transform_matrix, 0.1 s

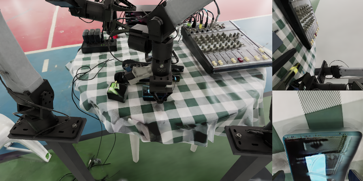R 161 -22 22, -1 -1 -100, 100 0 -1, 85. L 320 89 211, 10 -96 -26, -34 -28 90, 89. Camera -252 0 412, 72 11 -68, 10 -99 -5
right matrix: -0.002 1.000 -0.006 0.161 1.000 0.002 -0.012 -0.022 -0.012 -0.006 -1.000 0.022; gripper: 0.085
left matrix: 0.934 -0.343 0.103 0.320 0.002 -0.283 -0.959 0.089 0.358 0.896 -0.263 0.211; gripper: 0.089

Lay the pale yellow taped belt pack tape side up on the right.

right matrix: -0.003 1.000 -0.007 0.162 1.000 0.003 -0.015 -0.022 -0.015 -0.007 -1.000 0.030
left gripper: 0.090
